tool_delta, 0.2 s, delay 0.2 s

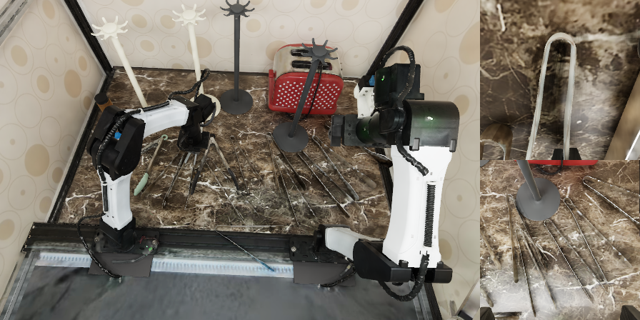R 277 523 358, 1 87 49, 100 0 -2, 91. L -144 841 493, 0 100 2, 100 1 -8, 3. Camera 862, 2 88 48, 100 -2 0

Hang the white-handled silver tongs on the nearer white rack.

R500500500 L501488424497510501497
